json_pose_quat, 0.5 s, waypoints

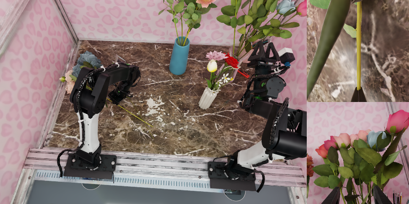R 427 -372 334, 89 -3 45, 10 -97 -24, 46. L 298 259 23, -15 46 -87, 83 -43 -36, 0. Camera -122 28 871, 46 3 -89, 6 -100 0
{"right": {"position": [0.427, -0.372, 0.334], "rotation": [0.105, -0.516, 0.080, -0.846], "gripper": 0.046}, "left": {"position": [0.298, 0.259, 0.023], "rotation": [0.245, -0.844, -0.474, -0.051], "gripper": 0.000}}

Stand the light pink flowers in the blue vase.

{"left": {"position": [0.231, 0.228, 0.028], "rotation": [0.247, -0.791, -0.559, -0.029]}}
